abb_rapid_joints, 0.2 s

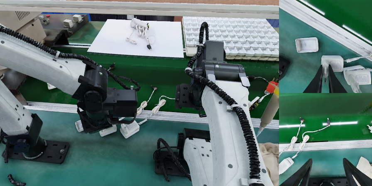R joints -3 31 34 -63 0 0, 155 -247 119, 50 -2 -87, -4 -100 0, 74. L joints -78 87 49 -58 -18 -109, 91 46 46, 28 17 -94, 50 -87 -1, 13. Camera -227 -126 554, 68 8 -73, 11 -99 -2
T_ROB_R: MoveAbsJ [-2.6,31.1,33.9,-63.1,-0.2,0.0], vmax, fine, tool0;
T_ROB_R: g_MoveTo 73.7;
T_ROB_L: MoveAbsJ [-78.5,87.0,48.8,-58.5,-17.8,-109.5], vmax, fine, tool0;
T_ROB_L: g_MoveTo 13.2;

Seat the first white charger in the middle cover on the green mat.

T_ROB_R: g_MoveTo 74.1;
T_ROB_L: MoveAbsJ [-78.3,87.0,48.5,-58.1,-17.8,-109.2], vmax, fine, tool0;
T_ROB_L: g_MoveTo 36.0;
